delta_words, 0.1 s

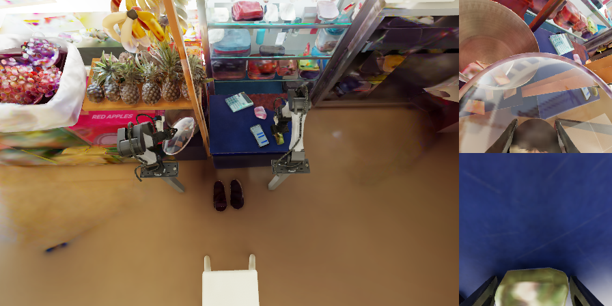R 338 1425 651, 0 100 -1, 99 0 17, 71. L -335 1215 572, 55 57 61, 79 -59 -16, 40. Camera 1498, 0 94 33, 100 0 0

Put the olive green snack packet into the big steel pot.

R down 1 tipaway 0 close 10 L right 0 tipaway 0 close 40
